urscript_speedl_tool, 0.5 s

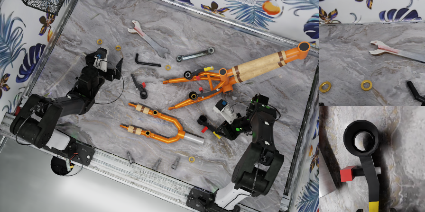R 245 1145 195, -54 84 -1, 67 44 60, 27. L -193 1080 479, 33 33 89, 93 3 -36, 94. Camera 1181, 0 97 25, 100 0 0

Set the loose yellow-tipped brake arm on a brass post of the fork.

speedl(in_tool([0.000, -0.001, 0.020, 0.00, 0.00, 0.00]), a=5) # right
rq_move(184) # right
speedl(in_tool([0.000, 0.000, 0.000, 0.00, 0.00, 0.00]), a=5) # left
rq_move(1) # left
